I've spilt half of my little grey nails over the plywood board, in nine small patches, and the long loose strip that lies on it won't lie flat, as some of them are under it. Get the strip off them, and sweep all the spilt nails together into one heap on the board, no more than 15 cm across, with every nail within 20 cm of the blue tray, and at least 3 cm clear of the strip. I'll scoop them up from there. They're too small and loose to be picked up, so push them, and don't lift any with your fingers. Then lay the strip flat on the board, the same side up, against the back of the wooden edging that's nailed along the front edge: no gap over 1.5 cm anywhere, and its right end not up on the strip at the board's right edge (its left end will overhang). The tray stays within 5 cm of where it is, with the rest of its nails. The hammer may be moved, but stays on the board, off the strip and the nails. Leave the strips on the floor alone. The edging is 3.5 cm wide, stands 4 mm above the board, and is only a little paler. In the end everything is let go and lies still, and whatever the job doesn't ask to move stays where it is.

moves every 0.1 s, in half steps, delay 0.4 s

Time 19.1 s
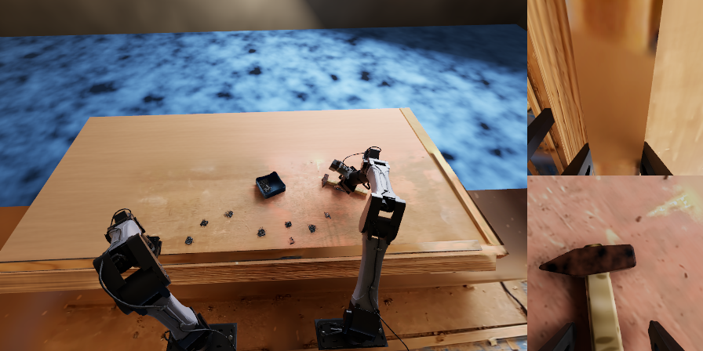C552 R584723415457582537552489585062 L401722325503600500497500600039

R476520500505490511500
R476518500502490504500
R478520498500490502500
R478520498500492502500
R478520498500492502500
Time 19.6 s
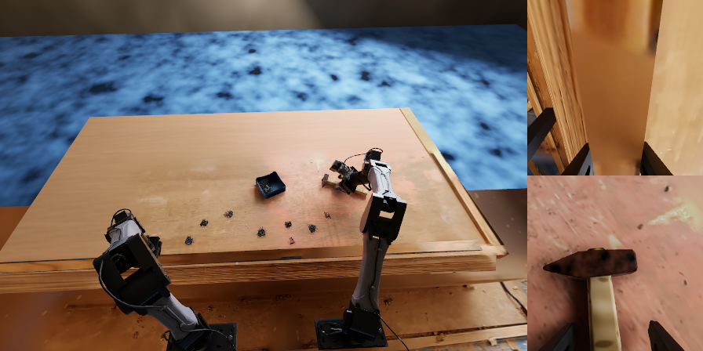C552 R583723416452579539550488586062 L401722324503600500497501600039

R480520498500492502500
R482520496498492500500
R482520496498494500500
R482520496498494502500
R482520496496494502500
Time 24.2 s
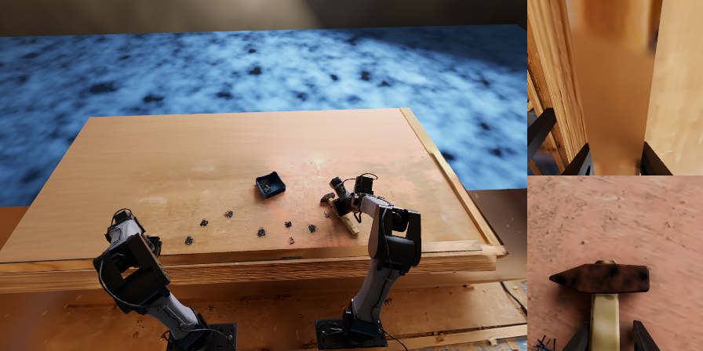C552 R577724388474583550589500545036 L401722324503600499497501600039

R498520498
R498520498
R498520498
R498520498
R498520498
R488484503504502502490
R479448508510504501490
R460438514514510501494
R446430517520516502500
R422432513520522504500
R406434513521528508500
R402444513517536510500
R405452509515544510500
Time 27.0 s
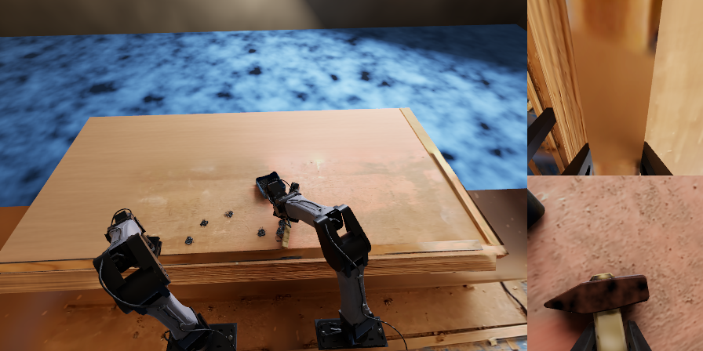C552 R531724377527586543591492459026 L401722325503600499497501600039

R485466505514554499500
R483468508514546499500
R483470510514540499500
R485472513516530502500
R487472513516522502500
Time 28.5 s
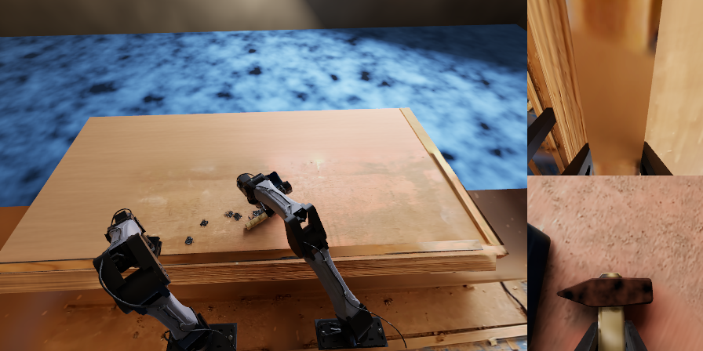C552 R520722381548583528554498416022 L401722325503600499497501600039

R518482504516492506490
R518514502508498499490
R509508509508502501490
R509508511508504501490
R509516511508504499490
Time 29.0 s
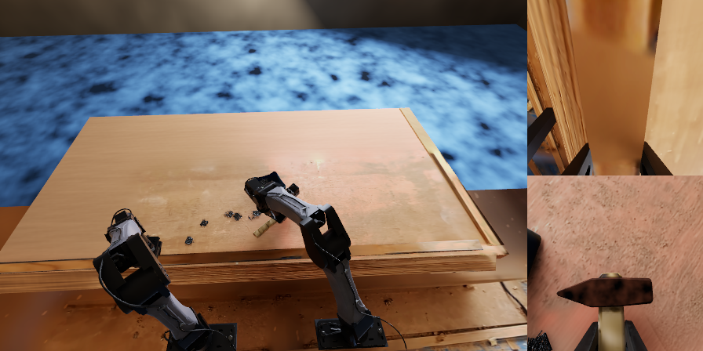C552 R526717372542584536565500424022 L401722325503600499497501600039

R509522511508504499490
R507524515508504501515
R506532517508504501515
R506530517506504501511
R507520513504504500500
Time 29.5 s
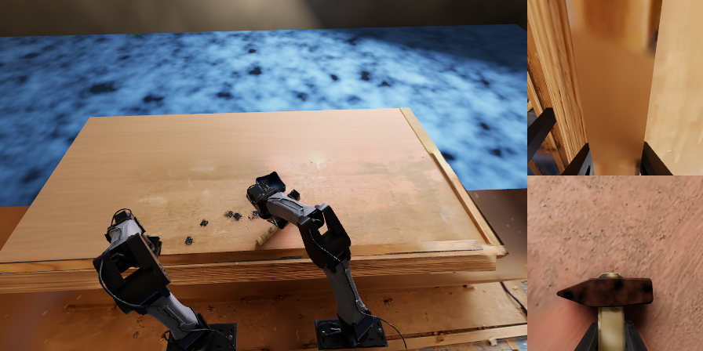C552 R527723370543584534566497425022 L401722325503600499497501600039

R507520509
R507520509
R507520507
R507520507
R506520505
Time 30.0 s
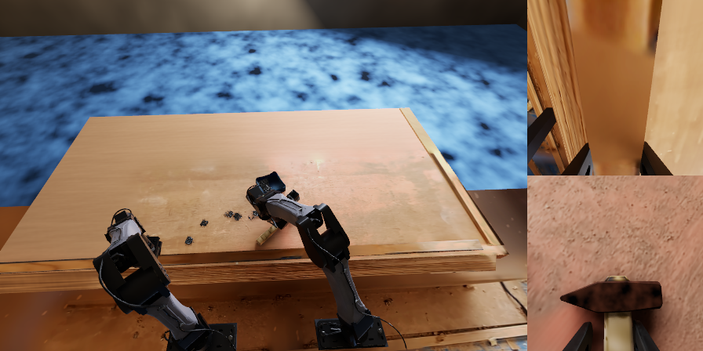C552 R527724372543582537566499425035 L401722325503600499497501600039

R508520503
R508520501
R508520501
R508520501
R508520501
R508520501
R504510502502504504514 L500494500500500500528
R500498502504504504514 L500488500500500500528
R492460501507502509508 L518450506500500498519
R484424500509502513500 L537412510
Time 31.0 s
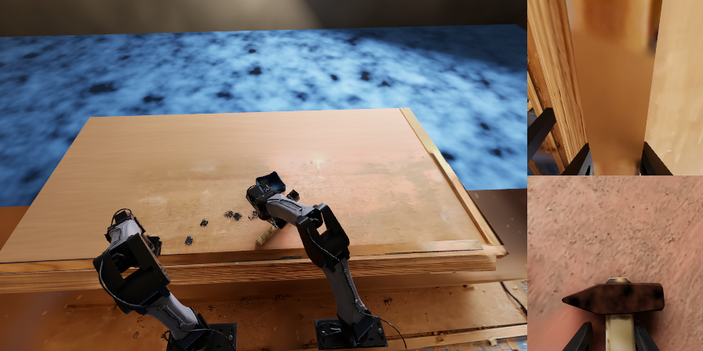C552 R527724372544582538566499425035 L401722325503600499497501600039

R505382494509504513500 L588390521500506498500
R526342484509504513500 L634380525502512498500
R578322465508510519500 L672402525504530498500
R625320450508518523500 L683424524506544499500
R668360426497526528510 L681448524512562503500
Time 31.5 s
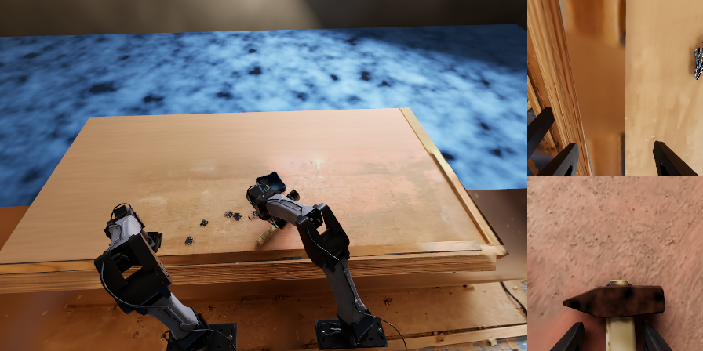C552 R527724372544581538566499425049 L402716329501600501499499600066

R679406413489528529510 L676464527518576506500
R672448406483530534513 L674478531525594510500
R660468403482530540508 L669490539531608513500
R652480406484532545512 L666498552539620516500
R648486408485532549508 L663500564546628519500
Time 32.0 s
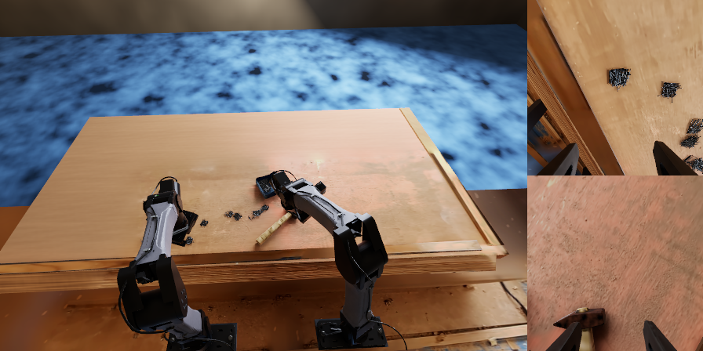C552 R552701365539587532552508415059 L441697342500599513538488592066

R639498411487530547511 L664508572550634519500
R635510413487526547507 L667516577552638519500
R616522421492520541509 L671534581550634519500
R603536432492514537505 L675546579549632517500
R573552449495506532505 L665550576547622513500
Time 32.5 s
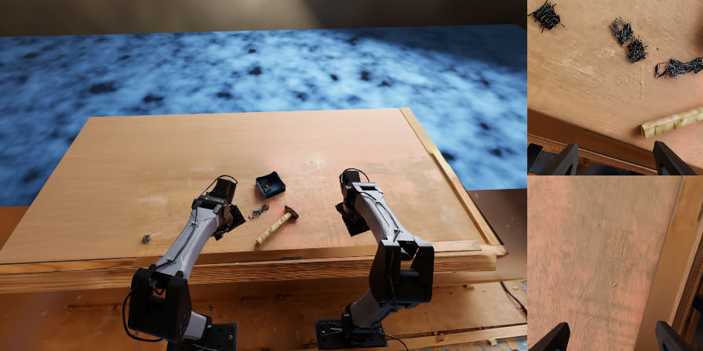C552 R591703347522597508520503402077 L478695350510595531592479534066

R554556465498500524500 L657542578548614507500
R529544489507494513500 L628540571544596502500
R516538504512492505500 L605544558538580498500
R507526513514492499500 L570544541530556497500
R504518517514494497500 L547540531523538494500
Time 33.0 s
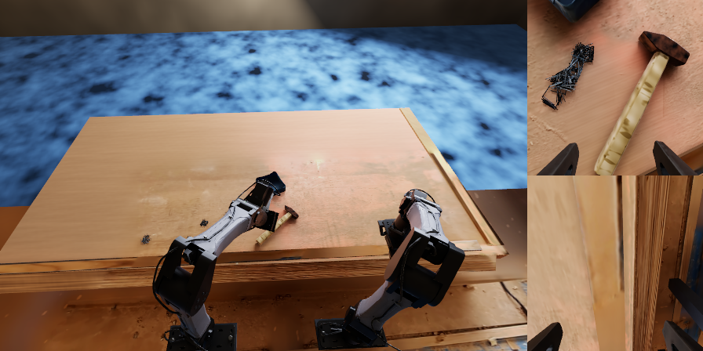C552 R615714332502600495500495400087 L507706359525591534591489461066

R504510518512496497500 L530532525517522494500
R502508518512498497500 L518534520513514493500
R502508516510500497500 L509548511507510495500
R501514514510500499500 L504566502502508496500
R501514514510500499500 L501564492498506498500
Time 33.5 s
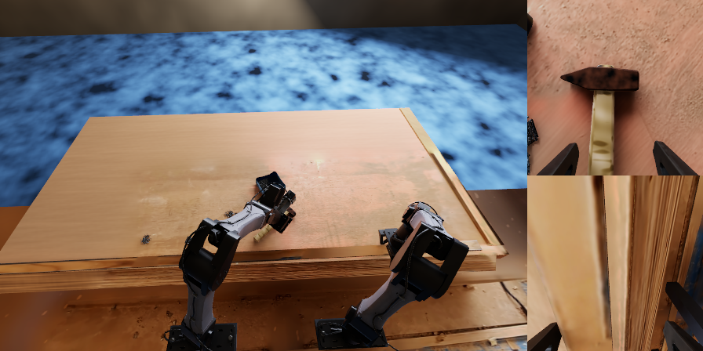C552 R617725329497600495503495400088 L521717367537586535569500428066

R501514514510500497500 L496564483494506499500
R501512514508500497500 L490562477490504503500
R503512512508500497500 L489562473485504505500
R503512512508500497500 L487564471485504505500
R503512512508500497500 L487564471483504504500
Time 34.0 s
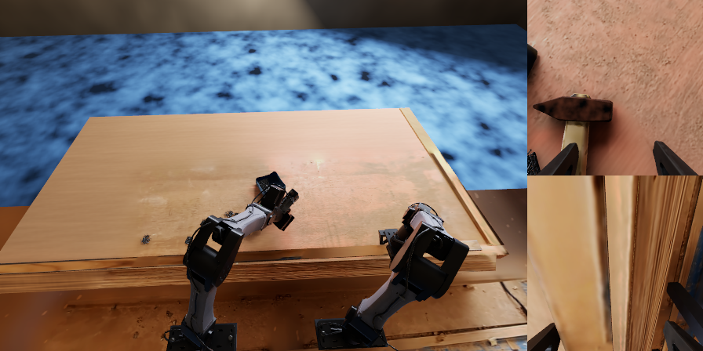C552 R617725329496600496503496400088 L524717371542581542567504426066

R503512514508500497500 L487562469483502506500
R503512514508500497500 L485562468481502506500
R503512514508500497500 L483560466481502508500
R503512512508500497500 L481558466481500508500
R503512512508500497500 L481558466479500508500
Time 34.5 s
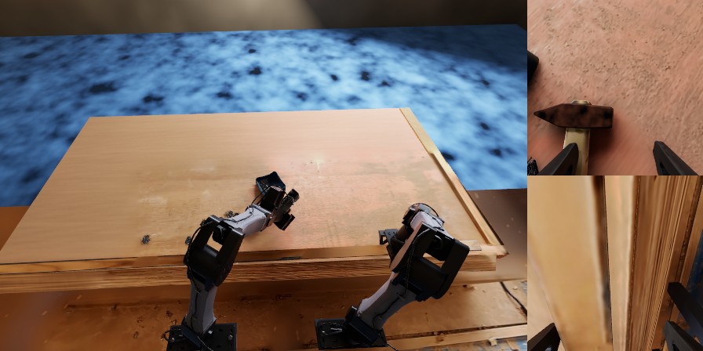C552 R617725329496600496503496400088 L525717372544578544566505425066

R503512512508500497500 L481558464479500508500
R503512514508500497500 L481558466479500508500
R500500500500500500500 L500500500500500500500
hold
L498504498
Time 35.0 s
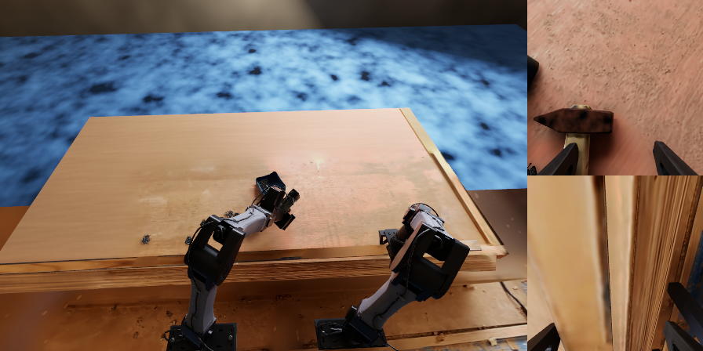C552 R617725329496600496503496400088 L525717373544578545566506425066

L496504498
L496492498500500500500
L496480496502500498500
L492438495507500495500
L491396493511500493500
L469398505507500495500
L452404523504502496500
L444448537498504500493
L448484539492506503493
L473508528489508505493
L491530513487510505500
L501524506494508503500
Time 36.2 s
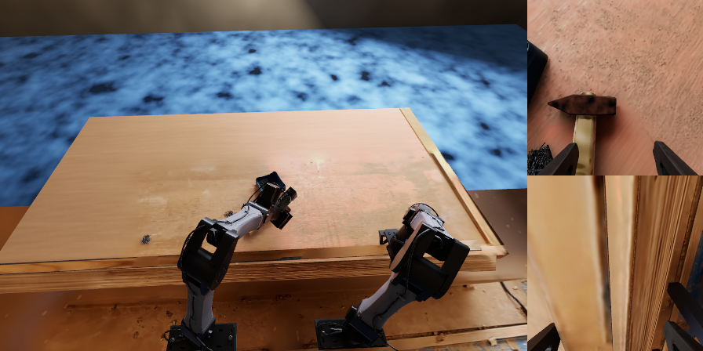C552 R617725329496600496503496400088 L520713372543580541566503425064

L505504513502506498500
L508490523509504495500
L511490527511502493500
L511508527511502493500
L510526525511502495500
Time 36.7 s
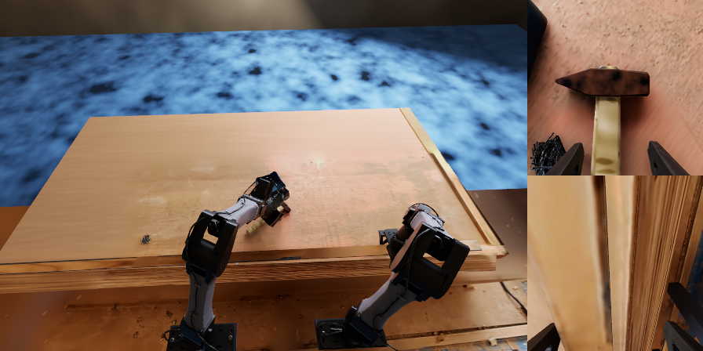C552 R617725329496600496503496400088 L515722373540587531564498423057

L504526518506500497500
L499524508
L494524499
L492524495
L493524493
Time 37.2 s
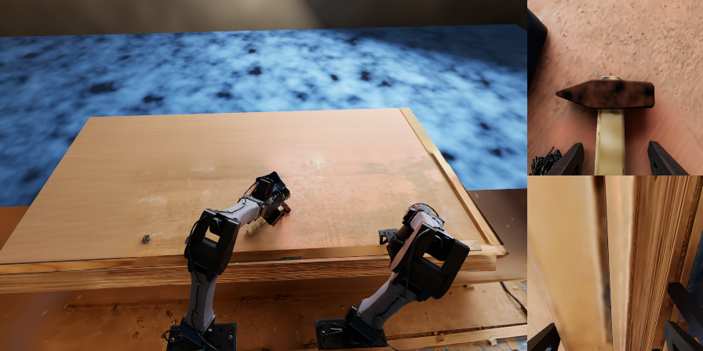C552 R617725329496600496503496400088 L516722376542584534563500422057

L493524493
L493524493
L491524491
L491524489494500503500
L491524489494500503500
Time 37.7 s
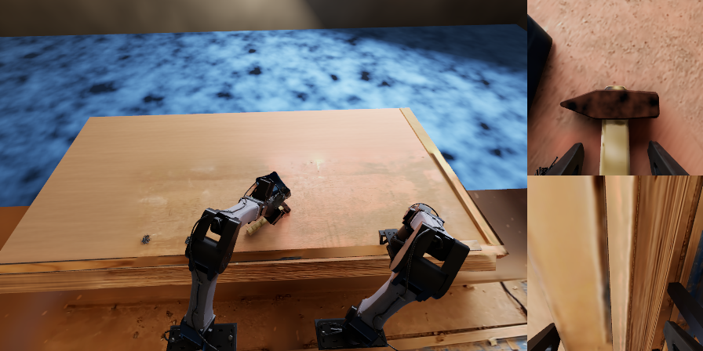C552 R617725329496600496503496400088 L517722377543583536563501422057

L491524489494500503500
L489524487494500503500
L489524487492498503500
L495504493492498503480
L500482498492498503480
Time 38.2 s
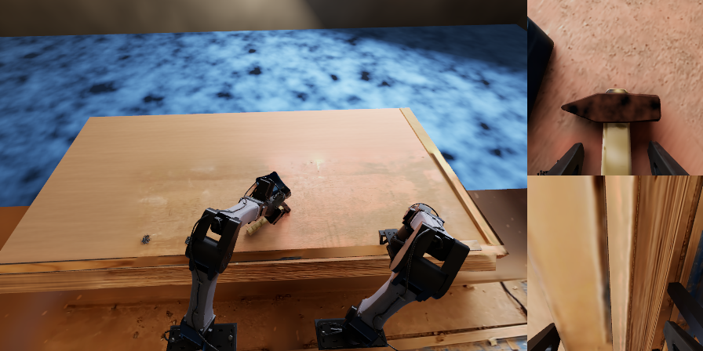C552 R617725329496600496503496400088 L517722378543582537563502422057

L500482498492500503463
L502482496494500501473
L500484496496500502486
L502482498498500500489
L502482498498500500489
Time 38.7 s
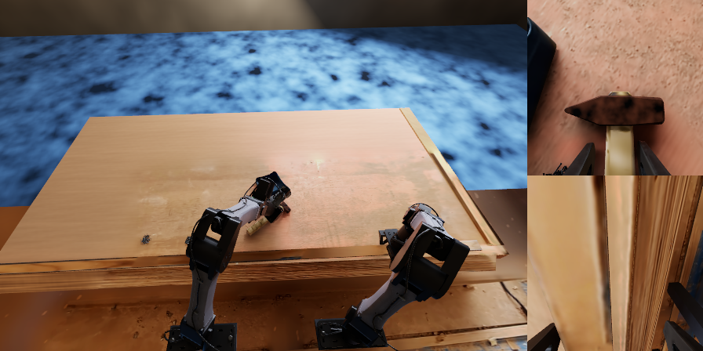C552 R617725329496600496503496400088 L517722379543583536563502422031

L502482496498500500489
L498416498504494496490
L496350500513490493490
L461338490519478490490
L431330491531470487490
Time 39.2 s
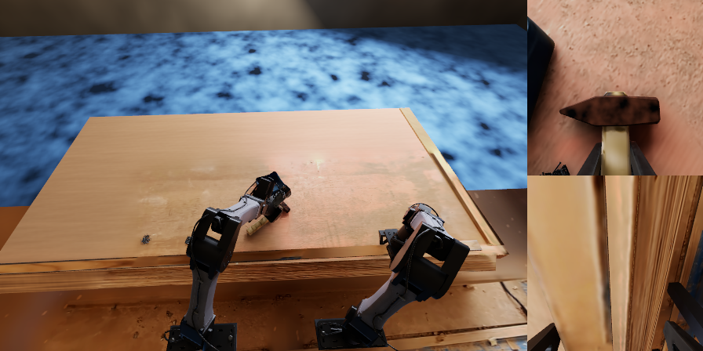C552 R617725329496600496503496400088 L517722378542584535563501422022

L384360491537462488490
L340404490531456491490
L316450510522454496490
L314470528518458500490
L325458561522464500490
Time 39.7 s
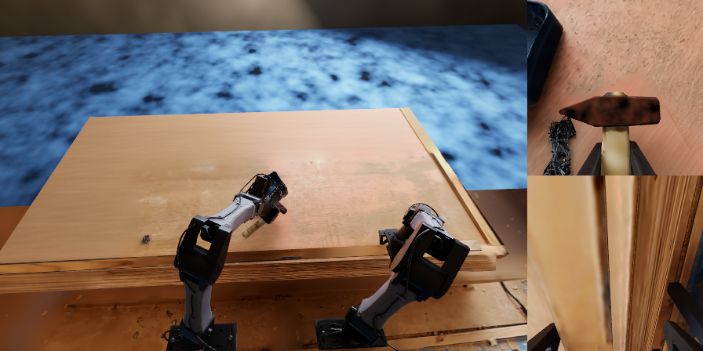C552 R617725329496600496503496400088 L511711370540585533568497426022

L333444580526472501490
L344436599528478501490
L352434618528482501490
L362440635528486503490
L370444642528490505490
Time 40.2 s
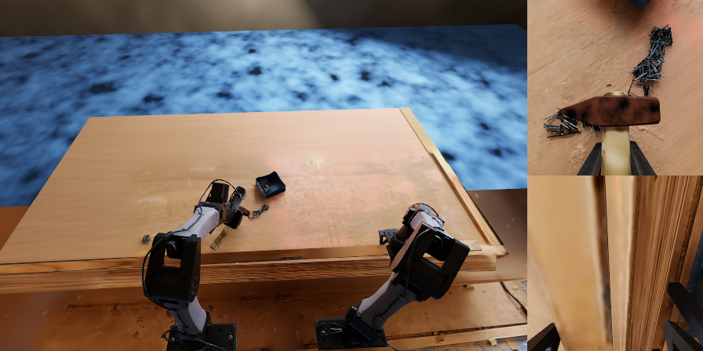C552 R617725329496600496503496400088 L472713367526588539587495452022

L399458629530498505490
L423468611533504507490
L459484568528510505490
L481490546524512504490
L490482539524510504490
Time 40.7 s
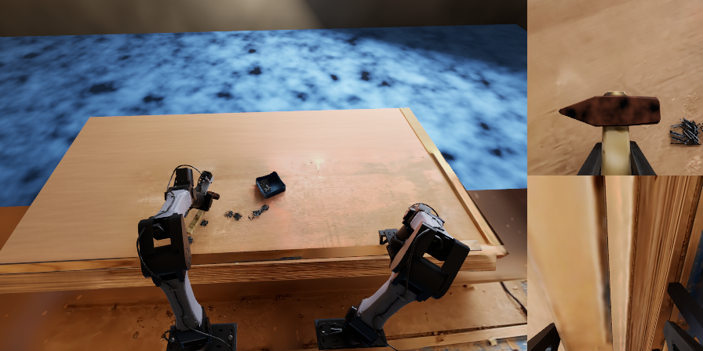C552 R617725329496600496503496400088 L440712388518587546595498468022

L490474539526508505490
L491490535524506502490
L491510529520504502490
L489520531520504502515
L487522535520502504515
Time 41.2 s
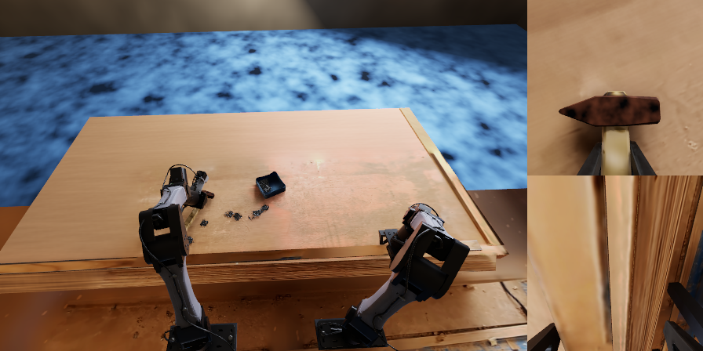C552 R617725329496600496503496400088 L437720390520588543594496466022

L487518531518502504512
L486518521512500505500
L489518513508500505500
L489518509506500505500
L489518507506500505500
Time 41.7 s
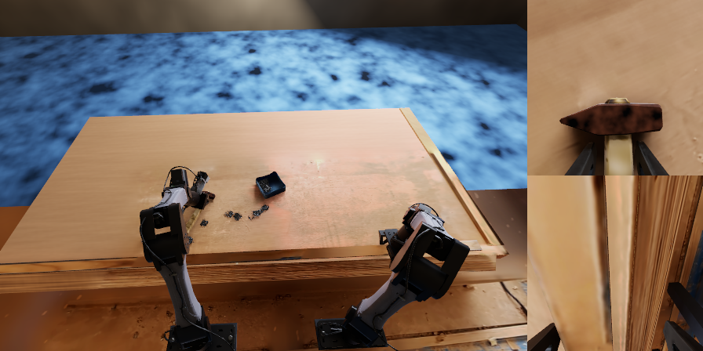C552 R617725329496600496503496400088 L437722393521585547593497464036

L489518507506500505500
L489518505
L492518501
L492518499
L492518499
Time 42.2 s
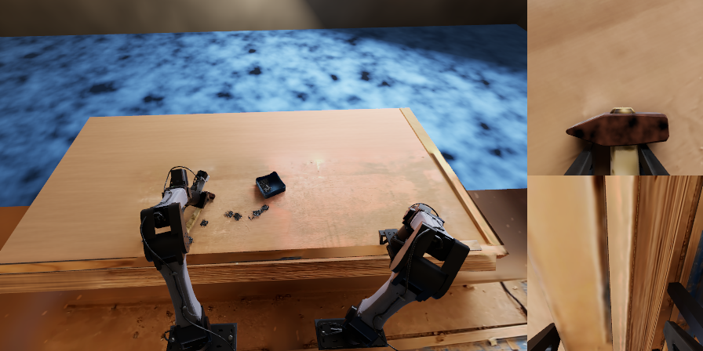C552 R617725329496600496503496400088 L436722395521584549593498463036

L492518497
L492518497
L492518495
L492518495
L493518493
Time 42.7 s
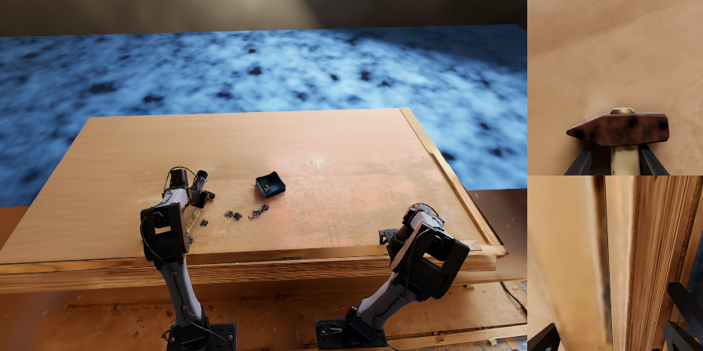C552 R617725329496600496503496400088 L436722395521583551593499463036

L493518493
L493516491
L502478498502490502490
L512440505510484505490
L524430506512472503494
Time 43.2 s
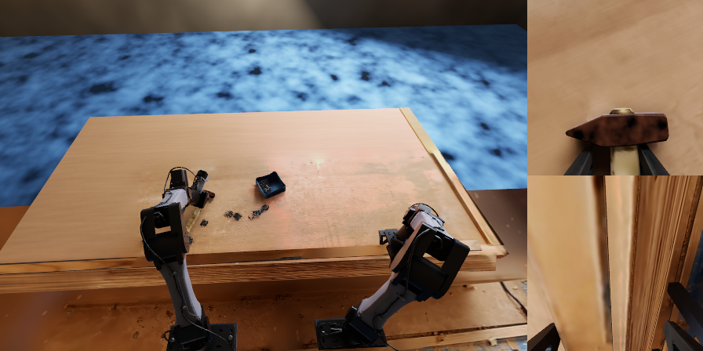C552 R617725329496600496503496400088 L436722396521583552593500462036

L536422505514462501500
L552428503512452497500
L562434504511444495500
L566448502507440495500
L568462501501436494500
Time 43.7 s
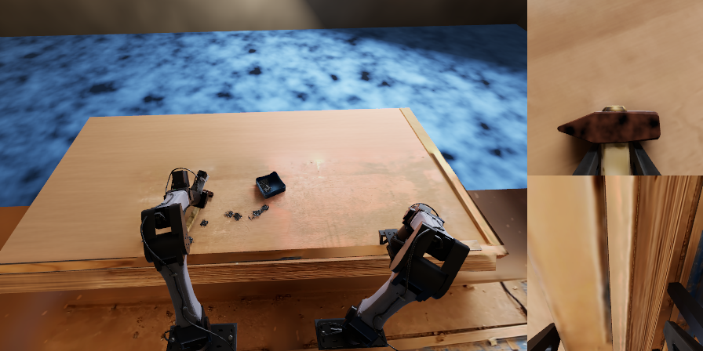C552 R617725329496600496503496400088 L436722395516583554595502469027

L564464502503434494500
L562466500500434496500
L558466500500434496500
L558468500500432496500
L556468503502432498500
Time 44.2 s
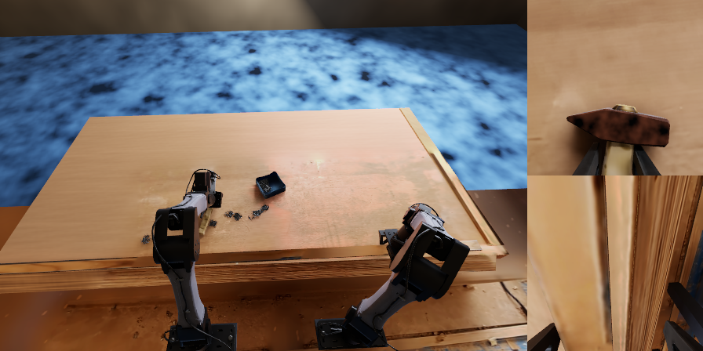C552 R617725329496600496503496400088 L448723394496585553600503503027

L554468505502432500500
L555466513504438498500
L554464519508444499500
L546462525512458497500
L541460530514470497500
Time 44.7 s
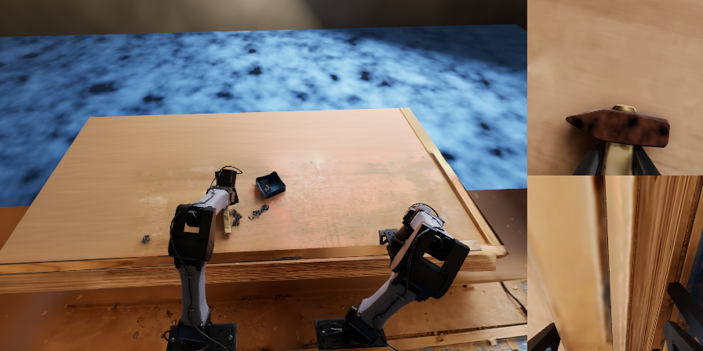C552 R617725329496600496503496400088 L459722394477586545592505538027

L530466523512482497500
L524472518512490497500
L521470512510492497483
L521470512508492499483
L518416522521500494489
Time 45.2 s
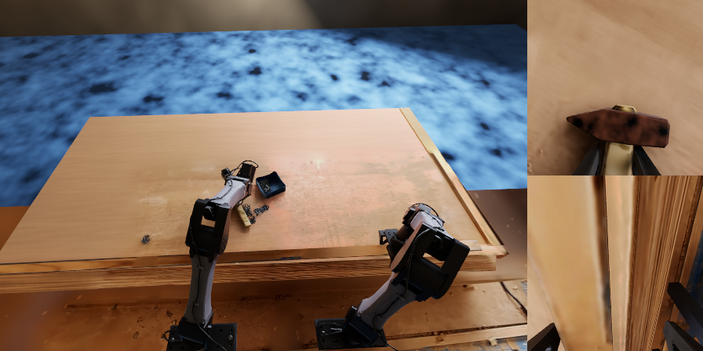C552 R617725329496600496503496400088 L466722399467585540581505558027

L513362529531510491489
L483340529535524493489
L457318528539534494490
L395316524542544498490
L347324525544548502490
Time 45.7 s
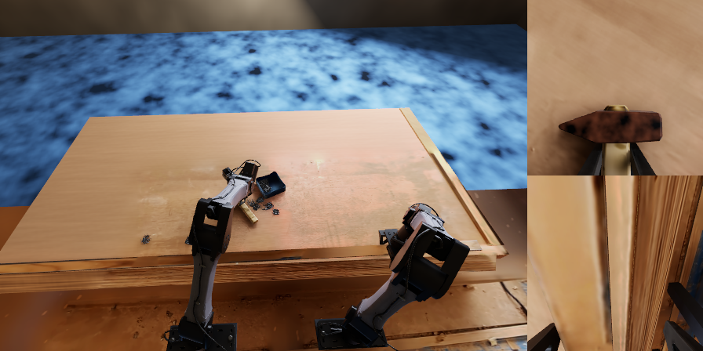C552 R617725329496600496503496400088 L467722399466585540580504559022

L322356509536554505490
L325384499527560509490
L344406497522566506490
L356414498520570504490
L359408500522572502490
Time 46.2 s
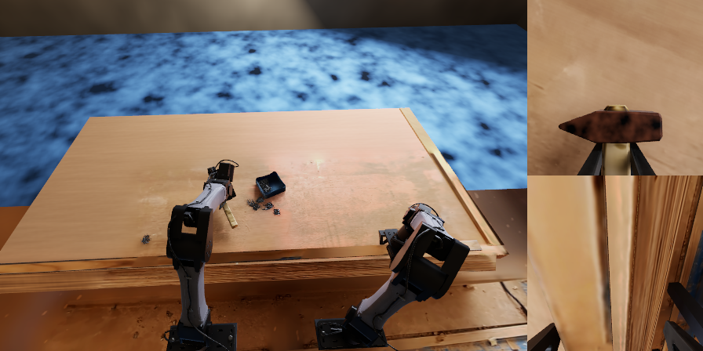C552 R617725329496600496503496400088 L448716393477586545590501544022

L360408494520572502490
L358412498522572502490
L360422492520572500490
L368430497522564504490
L375432504525558508490
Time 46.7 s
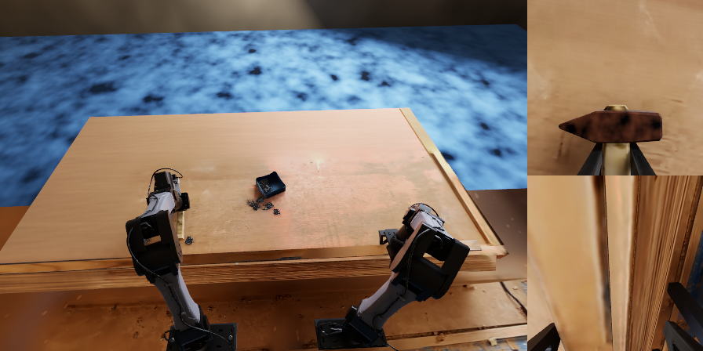C552 R617725329496600496503496400088 L407716382494589545599498516022

L420446514527542513490
L457456526529528515490
L495458526523518510490
L509456533522512506490
L507458531520508504490
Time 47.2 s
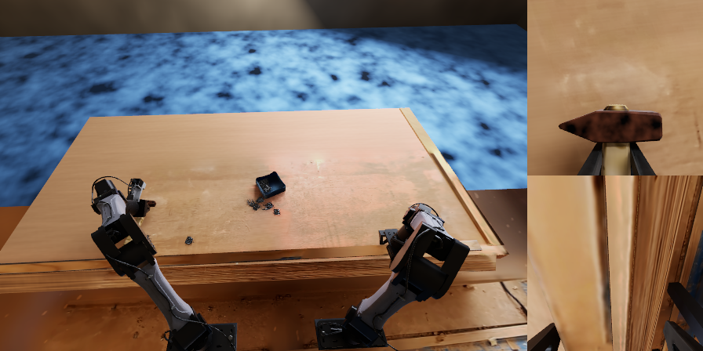C552 R617725329496600496503496400088 L373718378507587549599499488022

L509460527518508504490
L510478525516508502490
L512500519512506501490
L510510519510506501516
L508522521508504501516
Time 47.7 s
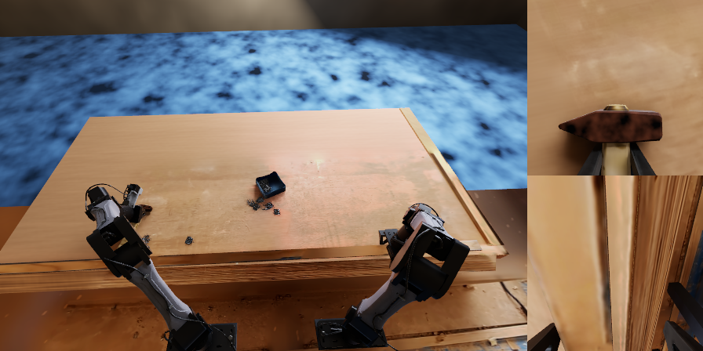C552 R617725329496600496503496400088 L373722376509587549599498485022

L508522519504504500512
L509522513
L500500500500500500500
L500500500
hold
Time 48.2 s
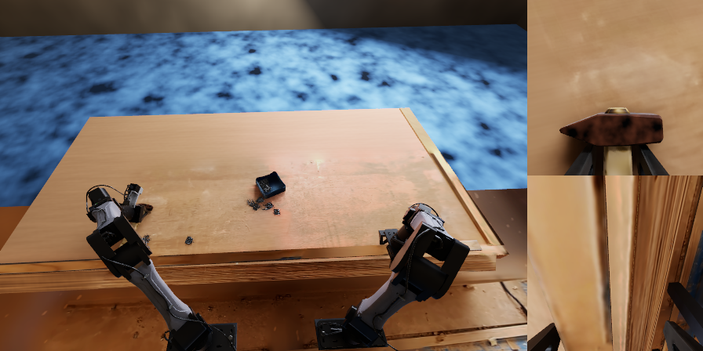C552 R617725329496600496503496400088 L373723378509584554599500483036

hold
L499462508506492505490
L494422516513484511490
L502416522519472512494
L505406527521462514500
